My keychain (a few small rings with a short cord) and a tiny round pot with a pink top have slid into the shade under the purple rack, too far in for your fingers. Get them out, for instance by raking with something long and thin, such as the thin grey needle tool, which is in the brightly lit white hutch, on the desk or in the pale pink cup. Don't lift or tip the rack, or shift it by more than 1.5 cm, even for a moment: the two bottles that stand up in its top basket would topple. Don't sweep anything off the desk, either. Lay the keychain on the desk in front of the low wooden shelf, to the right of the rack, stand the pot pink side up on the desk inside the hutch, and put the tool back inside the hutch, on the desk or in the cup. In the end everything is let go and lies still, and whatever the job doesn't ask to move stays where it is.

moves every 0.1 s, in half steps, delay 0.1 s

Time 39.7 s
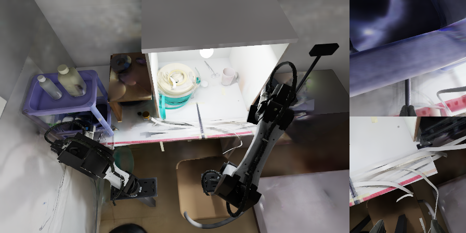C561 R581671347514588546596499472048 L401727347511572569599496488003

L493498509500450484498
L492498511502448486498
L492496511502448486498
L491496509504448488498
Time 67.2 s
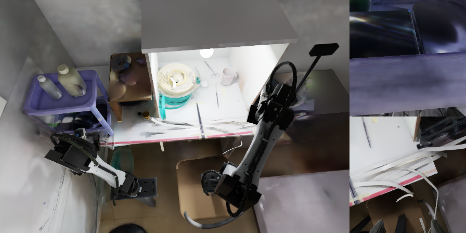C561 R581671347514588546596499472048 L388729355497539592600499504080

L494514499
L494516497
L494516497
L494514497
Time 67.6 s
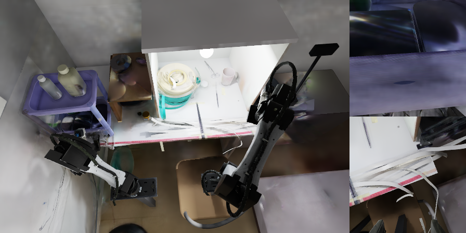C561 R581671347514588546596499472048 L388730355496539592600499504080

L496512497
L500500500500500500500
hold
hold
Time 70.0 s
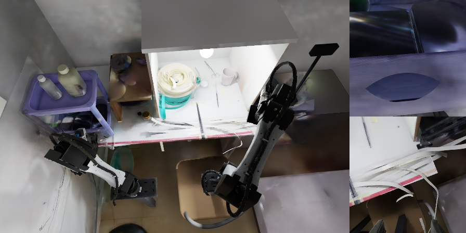C561 R581671347514588546596499472048 L388730356497538593600500503054

L527486439487502492490
L535478422479500489490
L565458424473506488490
L590444434469512488490
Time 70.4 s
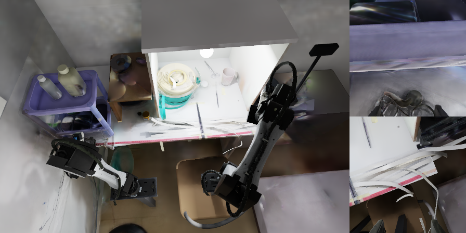C561 R581671347514588546596499472048 L388727347494546589600501506054

L619438446465520487490
L634436452464522485490
L640436463464520483490
L643436473466518483490
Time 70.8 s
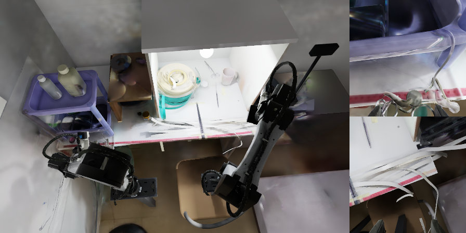C561 R581671347514588546596499472048 L403715338499562578600504498054

L639446501478512485490
L630454524488504486490
L613468558504496486490
L598482580516488484490
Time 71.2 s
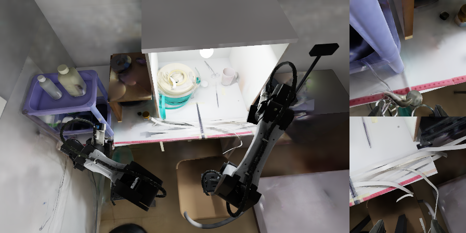C561 R581671347514588546596499472048 L425705342506569572599507485054

L572502595528482486490
L548502608540478489490
L524514606546474492490
L509516606551476493490
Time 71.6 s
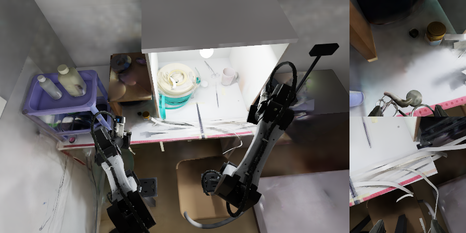C561 R581671347514588546596499472048 L440712352511565575598504483054

L502516589547478494490
L503506577547482496490
L514496559541490498490
L526494546535496495490
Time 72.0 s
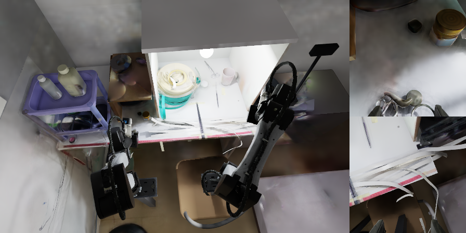C561 R581671347514588546596499472048 L443728359507563578600500490054

L518480533529498494490
L509478519521498493490
L503478510515498494490
L505478509513500496490
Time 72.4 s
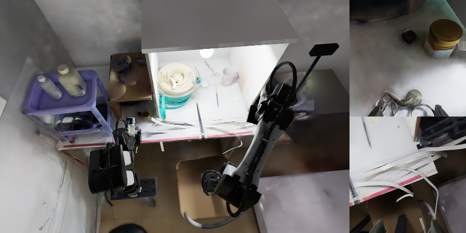C561 R581671347514588546596499472048 L446729362507556583600501491054

L505478509511500495490
L507478509511500495490
L505480509511500495490
L505482507508502497490
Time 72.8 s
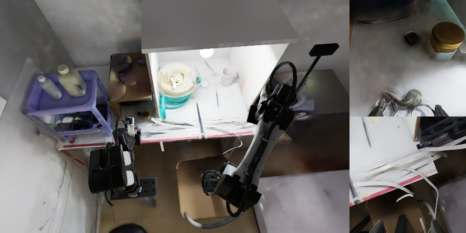C561 R581671347514588546596499472048 L445728363506554584600500492054

L505488505506502497490
L506492503
L504498501
hold
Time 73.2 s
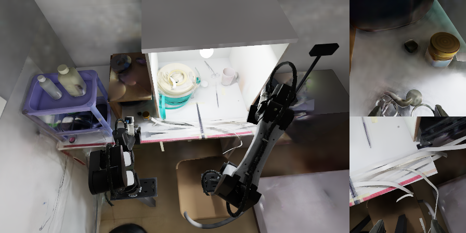C561 R581671347514588546596499472048 L446726364507551586600499492054

hold
hold
hold
hold
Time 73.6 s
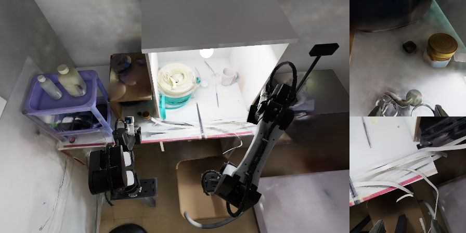C561 R581671347514588546596499472048 L446726364508551586600499492054

L499508506
L498514514
L497520520
L496512526
L497502524
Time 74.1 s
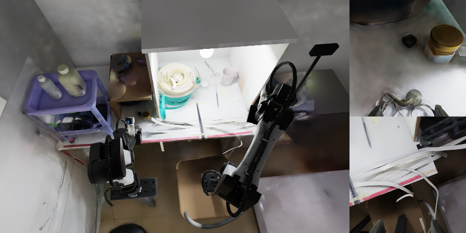C561 R581671347514588546596499472048 L446729365508552585600499491054

L498504514
L497504508
L497504506
L497504506498498502516
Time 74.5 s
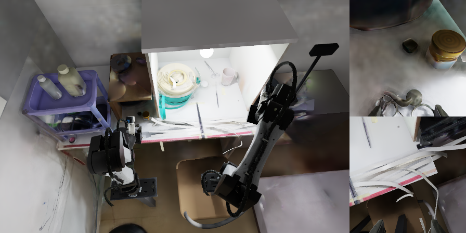C561 R581671347514588546596499472048 L446729366508551586600499491054

L497504504498498502516
L495504503498498502514
L495504503
L495502505
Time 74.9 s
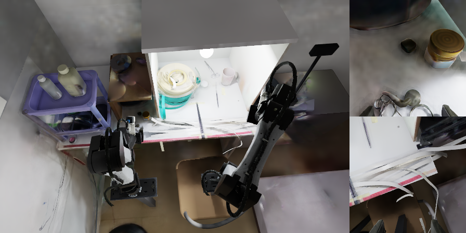C561 R581671347514588546596499472048 L446730366509551586600499491069

L495500503
L498482502
L501468496
L505448480494504499500
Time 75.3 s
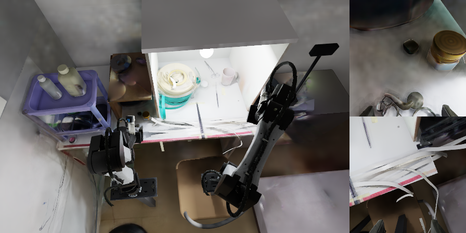C561 R581671347514588546596499472048 L446728367508551586600500491069

L508446461486508496500
L491470418474514496500
L478500384464518497500
L465526360458522496493
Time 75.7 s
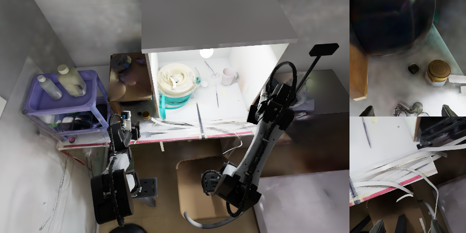C561 R581671347514588546596499472048 L440711362505546589600504493069

L476534353458528494493
L470526367467526489494
L468516382476526487500
L450508412490518486500
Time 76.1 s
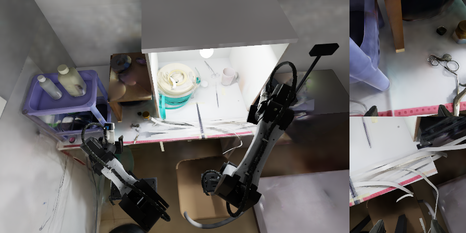C561 R581671347514588546596499472048 L423714341500563578600503497060

L432500438499510492500
L411496469510498497500
L388492490516488504500
L372492506517480506500
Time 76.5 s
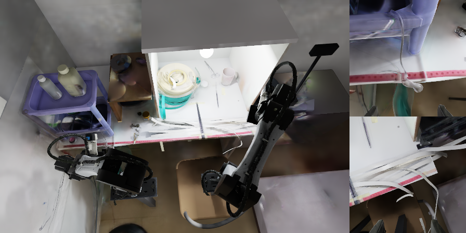C561 R581671347514588546596499472048 L406717332500566575600496503060

L359494515517472508500
L350496519519466507500
L346498519517462506500
L361502515515464506500
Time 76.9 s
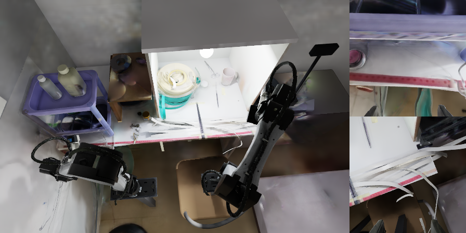C561 R581671347514588546596499472048 L384720334487563577598497518060

L375502511511468506500
L419498505507478505500
L453494502506486503500
L482490499504492503500
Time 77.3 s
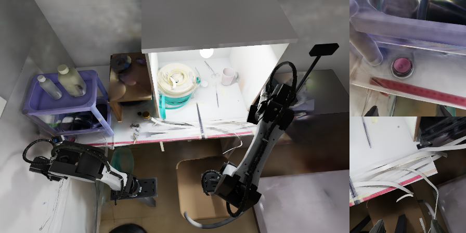C561 R581671347514588546596499472048 L370722336477560577595499530060

L492492499
L496496497
L500496498
hold
